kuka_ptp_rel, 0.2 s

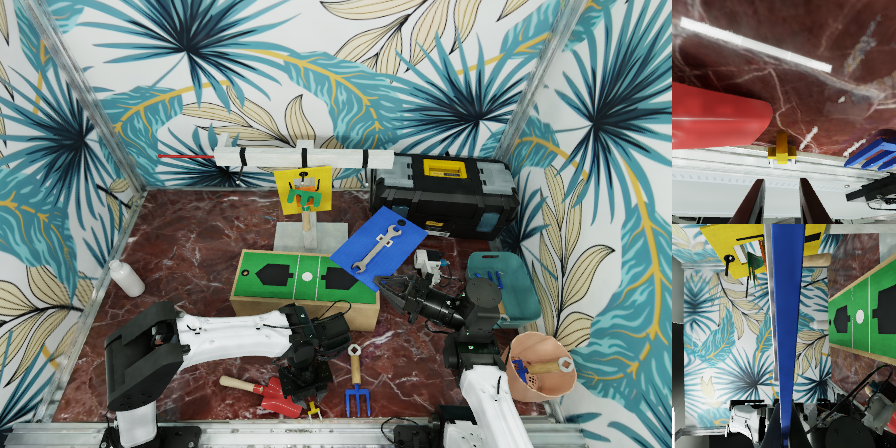R joints -3 46 24 22 -66 89, 240 -162 276, 45 89 -1, -2 0 -100, 4. L joints -66 109 73 -55 21 -84, 79 -27 51, -35 -12 -93, 31 -95 1, 28. Camera -108 -64 896, 62 -2 -78, 0 -100 2

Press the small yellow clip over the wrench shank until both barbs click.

R: GRIP(0.0)
L: PTP_REL {A1 0.14, A2 0.88, A3 -0.81, A4 1.51, A5 0.00, A6 0.09}
L: GRIP(27.7)
